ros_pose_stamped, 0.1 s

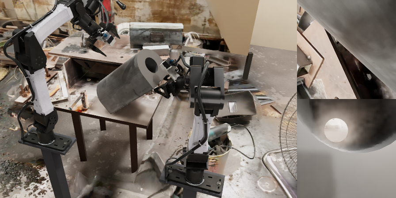R 302 -91 186, 24 90 -36, 97 -21 13, 83. L 337 150 315, 38 -50 -78, -69 41 -60, 92. Camera -707 -382 845, 77 27 -57, 33 -95 0
right_pose: {position: {x: 0.3021, y: -0.0913, z: 0.1858}, orientation: {x: -0.617, y: -0.547, z: -0.471, w: 0.313}}
right_gripper: {position: 0.0826}
left_pose: {position: {x: 0.3367, y: 0.1505, z: 0.3147}, orientation: {x: -0.434, y: 0.837, z: -0.329, w: 0.059}}
left_gripper: {position: 0.0917}

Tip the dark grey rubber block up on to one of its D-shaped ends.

right_pose: {position: {x: 0.3032, y: -0.0899, z: 0.1805}, orientation: {x: -0.624, y: -0.544, z: -0.467, w: 0.312}}
right_gripper: {position: 0.0822}
left_pose: {position: {x: 0.3366, y: 0.1507, z: 0.3147}, orientation: {x: -0.435, y: 0.836, z: -0.329, w: 0.059}}
